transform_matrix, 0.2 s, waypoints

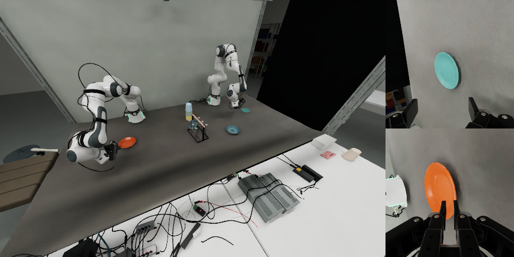R 476 -675 77, -65 42 -63, 55 -30 -78, 13. L 325 690 111, -20 73 -65, 1 -66 -75, 78. Camera 1357 -377 828, -73 30 -62, 39 92 0
right matrix: 0.519 0.552 -0.653 0.476 0.854 -0.304 0.422 -0.675 0.035 -0.777 -0.629 0.077; gripper: 0.013
left matrix: 0.980 0.011 -0.198 0.325 0.156 -0.660 0.735 0.690 -0.123 -0.751 -0.649 0.111; gripper: 0.078

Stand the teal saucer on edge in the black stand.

right matrix: 0.506 0.531 -0.680 0.459 0.863 -0.316 0.395 -0.680 -0.005 -0.786 -0.618 0.049
left matrix: 0.967 0.155 -0.203 0.331 0.255 -0.593 0.764 0.734 -0.002 -0.790 -0.612 0.069
